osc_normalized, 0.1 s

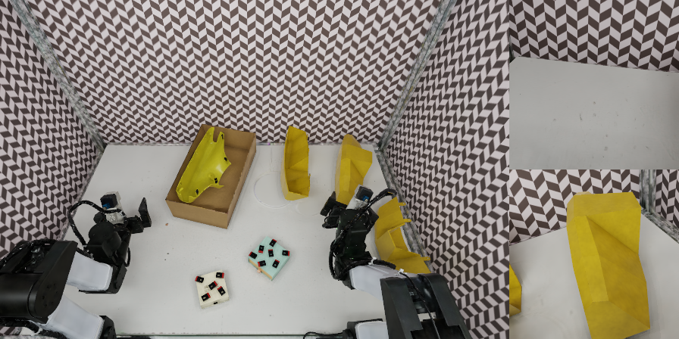R 364 -331 151, 93 -29 -23, -33 -93 -17, 95. L 367 324 130, 98 13 -13, 13 -99 4, 95. Camera -117 -60 870, 64 1 -77, 0 -100 0

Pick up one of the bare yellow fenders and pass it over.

[-0.019, -0.031, -0.006, 0.065, 0.051, -0.074, -1.00, 0.000, 0.000, 0.000, 0.000, 0.000, 0.000, -1.00]
